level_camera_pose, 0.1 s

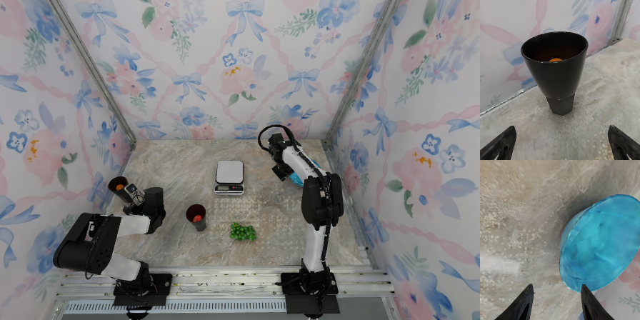R 223 777 543, 34 92 22, 79 -40 45, 49. L -452 804 430, -77 33 55, 59 6 80, 92. Camera 885, 0 78 63, 100 0 0
R556694386534592522579460545049 L387701357423533555559506580092

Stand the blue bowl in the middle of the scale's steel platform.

R557694386536591522578458546049 L386698357420528553555501583092
